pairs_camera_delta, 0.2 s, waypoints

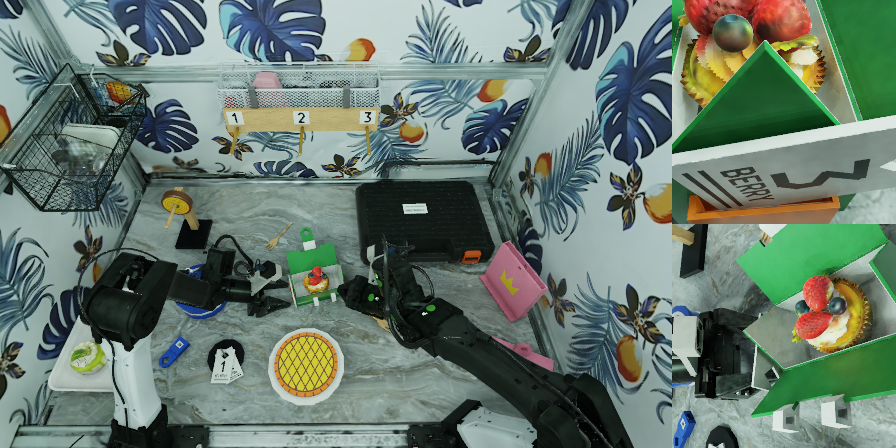R 20 144 825, -61 -5 79, 71 40 58, 12. L -135 182 979, 89 17 43, 18 73 -66, 56. Camera 898, 0 -63 -78

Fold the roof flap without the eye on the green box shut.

R: rotation rx=-0.1 ry=+0.1 rz=+0.0 grip=-1 | L: position x=+5 y=-23 z=-11 rotation rx=+4.5 ry=+1.5 rz=-0.6 grip=+1
